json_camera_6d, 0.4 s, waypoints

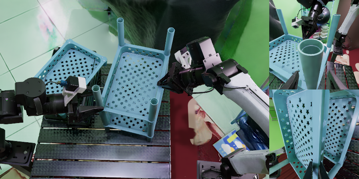R 88 -18 891, -70 16 69, 67 49 56, 11. L -107 32 804, 95 -7 29, 21 86 -47, 54. Camera 988, 0 -47 -88
{"right": {"position": [0.088, -0.018, 0.891], "rotation": [0.247, -0.858, 0.451, 0.668, 0.488, 0.562], "gripper": 0.011}, "left": {"position": [-0.107, 0.032, 0.804], "rotation": [0.216, -0.514, -0.830, 0.209, 0.855, -0.474], "gripper": 0.054}}

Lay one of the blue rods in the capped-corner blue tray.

{"right": {"position": [0.099, 0.004, 0.909], "rotation": [0.271, -0.818, 0.508, 0.724, 0.520, 0.452], "gripper": 0.000}, "left": {"position": [-0.105, 0.020, 0.795], "rotation": [0.162, -0.502, -0.849, 0.239, 0.855, -0.460], "gripper": 0.055}}
